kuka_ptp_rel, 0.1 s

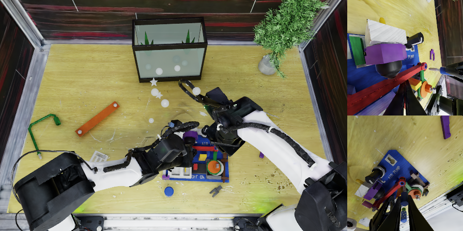R joints 31 92 70 -67 1 78, 243 -162 109, 1 -2 -100, -74 -67 0, 14. L joints -58 104 47 18 4 -56, 236 -82 51, 35 -68 -64, -19 -72 66, 0. Camera 4 -5 857, 42 -1 -91, 0 -100 1

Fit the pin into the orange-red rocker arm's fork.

R: PTP_REL {A1 -0.01, A2 0.32, A3 0.27, A4 0.05, A5 0.00, A6 -0.01}
R: GRIP(8.7)
